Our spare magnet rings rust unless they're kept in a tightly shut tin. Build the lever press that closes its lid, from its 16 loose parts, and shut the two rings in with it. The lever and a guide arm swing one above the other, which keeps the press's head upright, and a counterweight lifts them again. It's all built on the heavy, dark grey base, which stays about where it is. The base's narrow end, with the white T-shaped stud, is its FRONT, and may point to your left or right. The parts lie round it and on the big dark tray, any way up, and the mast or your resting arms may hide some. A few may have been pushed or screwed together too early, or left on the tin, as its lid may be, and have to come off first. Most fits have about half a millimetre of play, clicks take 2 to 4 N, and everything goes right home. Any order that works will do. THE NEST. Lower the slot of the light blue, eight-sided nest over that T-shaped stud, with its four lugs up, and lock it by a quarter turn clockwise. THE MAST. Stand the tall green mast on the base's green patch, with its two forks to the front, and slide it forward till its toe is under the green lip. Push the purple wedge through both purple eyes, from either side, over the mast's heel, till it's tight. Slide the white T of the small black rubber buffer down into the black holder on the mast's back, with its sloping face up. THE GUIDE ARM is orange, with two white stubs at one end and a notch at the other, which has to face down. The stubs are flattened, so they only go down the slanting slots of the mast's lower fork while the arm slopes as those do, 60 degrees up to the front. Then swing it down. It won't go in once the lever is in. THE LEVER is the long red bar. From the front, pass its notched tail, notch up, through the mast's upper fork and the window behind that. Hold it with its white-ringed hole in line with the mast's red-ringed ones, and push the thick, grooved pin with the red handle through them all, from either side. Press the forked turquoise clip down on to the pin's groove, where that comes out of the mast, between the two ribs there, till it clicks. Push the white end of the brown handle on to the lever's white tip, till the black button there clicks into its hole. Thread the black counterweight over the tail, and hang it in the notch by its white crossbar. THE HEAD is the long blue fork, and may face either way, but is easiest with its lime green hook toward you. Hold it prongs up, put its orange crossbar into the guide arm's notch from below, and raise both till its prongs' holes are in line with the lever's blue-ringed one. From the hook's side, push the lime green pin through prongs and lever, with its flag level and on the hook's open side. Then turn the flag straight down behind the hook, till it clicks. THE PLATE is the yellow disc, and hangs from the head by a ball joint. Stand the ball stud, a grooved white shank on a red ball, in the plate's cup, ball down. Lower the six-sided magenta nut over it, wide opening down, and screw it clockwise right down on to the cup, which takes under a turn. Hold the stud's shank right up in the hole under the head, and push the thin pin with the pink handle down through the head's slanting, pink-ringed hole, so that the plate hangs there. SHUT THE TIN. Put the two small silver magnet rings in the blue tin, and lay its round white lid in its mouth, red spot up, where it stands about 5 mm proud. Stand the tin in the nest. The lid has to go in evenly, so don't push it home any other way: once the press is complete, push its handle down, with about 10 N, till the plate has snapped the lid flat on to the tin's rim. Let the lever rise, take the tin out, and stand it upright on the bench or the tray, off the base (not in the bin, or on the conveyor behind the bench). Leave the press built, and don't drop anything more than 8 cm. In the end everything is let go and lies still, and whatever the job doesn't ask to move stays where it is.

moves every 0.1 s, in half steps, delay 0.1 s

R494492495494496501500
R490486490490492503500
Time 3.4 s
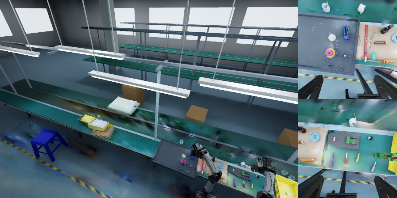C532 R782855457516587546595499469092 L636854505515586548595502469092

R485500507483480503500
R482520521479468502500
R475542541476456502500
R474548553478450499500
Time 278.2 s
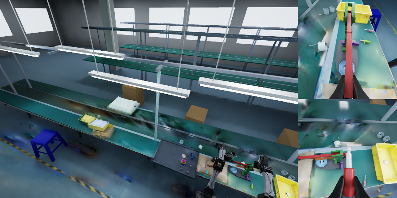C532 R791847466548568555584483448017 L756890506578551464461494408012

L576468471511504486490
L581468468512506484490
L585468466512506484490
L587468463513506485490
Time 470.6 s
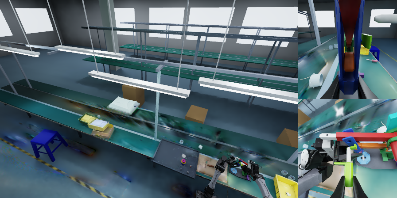C532 R763874479502561579584542465014 L773896497592492463462500407029

R506508509
R507508508
R507506510
R509504512
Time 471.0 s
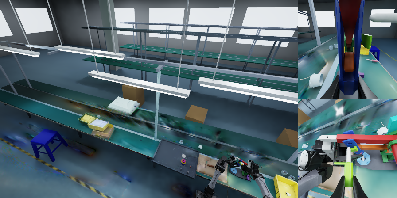C532 R764874480502561579584542465014 L773896497592492463463500407029

R509504512497500498490
R508504509
R506504505
R506508502
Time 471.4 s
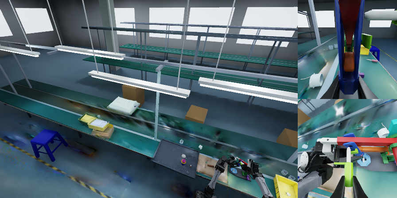C532 R764874481502562579584542465014 L773896497592492463463500407029

R504510501
R503508502
R502506501
R502504501
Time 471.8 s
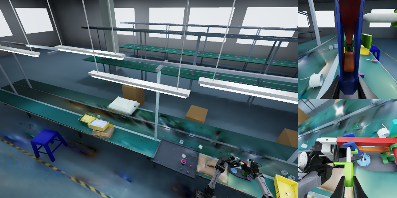C532 R764874482502562578584541465014 L773896497592492463463500407029

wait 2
R501500496
R498500493502502501490
R498500489
R498500486
R498502489
R500502490
R500504493
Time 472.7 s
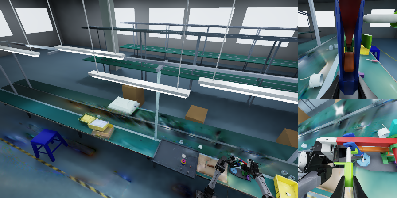C532 R764874482502562578584541465014 L773896497592492463463500407029

R502504494
R502504497
R504502498
R503502500
R503502500
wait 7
R500502500498500499490
R502500501
R502502501
R500502503500498497490
R502502504
R502502504498496496490
R504500505499496494490
R504498505499496494490
R504498505499496494490
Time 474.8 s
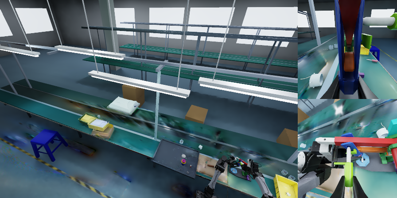C532 R765875482502563578585540465014 L773896497593493463463500407029

R504498505499496494490
R504498505499496494490
R504498505
R504496505
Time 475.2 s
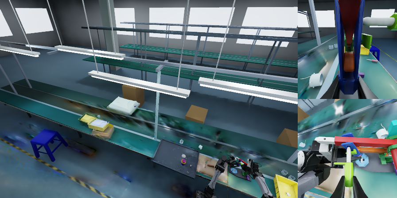C532 R765875482502563578586539466014 L773896498593493463463499407029

R502498504
hold
hold
hold
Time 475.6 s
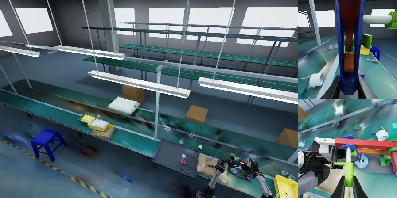C532 R766875483503563578587537467014 L773896498593493463463499407029

R499500502498500499506
R499500502497502498500
R499500502496502495500
R503500500496504495500
